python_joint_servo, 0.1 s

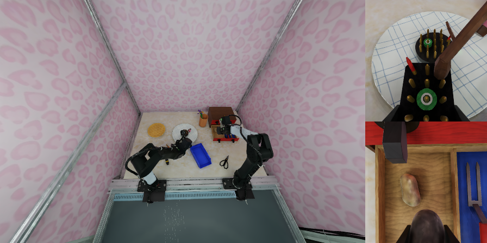R joints 7 100 64 -25 6 8, 416 -275 72, 48 -5 -88, -6 -100 2, 32. L joints -49 93 40 9 -35 -30, 324 80 79, 81 -6 -58, -7 -100 1, 48. Camera -134 87 887, 64 -1 -77, -2 -100 -1
right.servo_j([0.114, 1.746, 1.116, -0.432, 0.105, 0.139])
right.gripper.move(0.032)
left.servo_j([-0.856, 1.626, 0.698, 0.158, -0.609, -0.528])
left.gripper.move(0.048)

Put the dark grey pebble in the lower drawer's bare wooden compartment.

right.servo_j([0.114, 1.761, 1.073, -0.360, 0.066, 0.120])
right.gripper.move(0.027)
left.servo_j([-0.859, 1.619, 0.697, 0.150, -0.632, -0.525])
left.gripper.move(0.036)
